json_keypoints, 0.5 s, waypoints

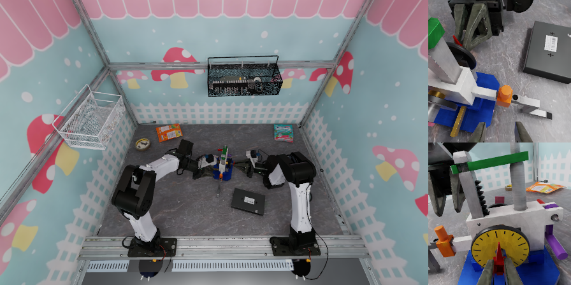R 373 -78 71, 19 98 1, 97 -19 -15, 12. L 311 54 100, 0 -83 -56, -100 -1 2, 28. Camera -125 46 876, 63 -1 -78, -1 -100 0
{"right": {"points": [350.3, -195.4, 69.9, 357.7, -74.7, 73.2, 388.4, -80.5, 68.5]}, "left": {"points": [311.4, 152.9, 167.5, 287.0, 53.6, 100.3, 334.9, 53.9, 99.4]}}

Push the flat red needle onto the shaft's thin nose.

{"right": {"points": [352.1, -192.7, 69.8, 365.3, -73.0, 72.2, 384.7, -76.8, 69.4]}, "left": {"points": [311.0, 152.8, 167.3, 287.3, 53.2, 100.1, 335.6, 54.0, 99.4]}}
